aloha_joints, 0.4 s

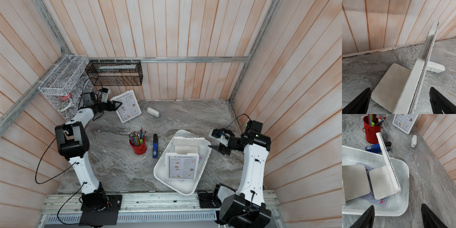R joints -27 62 65 -78 -53 -94, 225 -269 253, 50 64 -58, 87 -40 29, 66. L joints 12 122 96 -12 40 8, 575 316 163, 72 -50 -48, -42 -86 28, 83. Camera -119 -61 883, 63 0 -77, -2 -100 -1
[0.210, 2.128, 1.668, -0.210, 0.704, 0.136, 0.88, -0.476, 1.083, 1.126, -1.361, -0.920, -1.634, 0.70]

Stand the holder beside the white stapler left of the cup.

[0.211, 2.128, 1.672, -0.218, 0.700, 0.144, 0.44, -0.476, 1.083, 1.126, -1.361, -0.920, -1.634, 0.70]
